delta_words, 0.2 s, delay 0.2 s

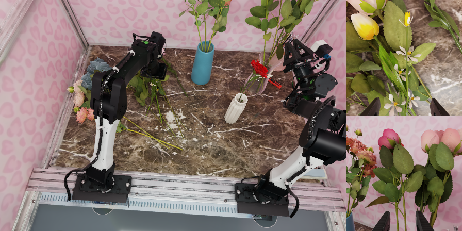R 425 547 566, -33 -36 87, 93 2 36, 32. L -83 783 605, 6 97 24, 97 0 -22, 61. Camera 871, 0 89 46, 100 0 0

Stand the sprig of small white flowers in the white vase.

R right 0 tipaway 0 L right 2 down 24 away 9 tipaway 0 open 1
